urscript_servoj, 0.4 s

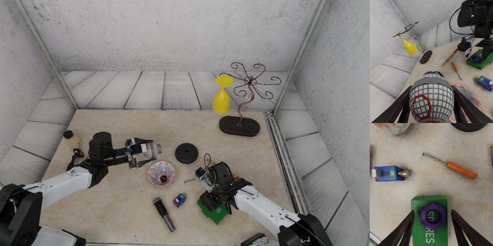R joints 28 70 33 -30 -6 -14, 215 -169 53, 29 28 -92, 68 -73 -1, 69. L joints -19 83 41 24 46 42, 328 62 211, 38 -90 -22, -85 -24 -47, 64. Camera -131 -80 895, 66 2 -75, 2 -100 -1
servoj([0.4911, 1.2222, 0.5705, -0.5254, -0.1113, -0.2401]) # right
rq_move(72) # right
servoj([-0.3353, 1.4568, 0.7133, 0.4176, 0.8051, 0.7283]) # left
rq_move(85) # left

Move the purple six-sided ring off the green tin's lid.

servoj([0.4982, 1.2555, 0.5454, -0.4949, -0.0892, -0.2406]) # right
rq_move(70) # right
rq_move(113) # left
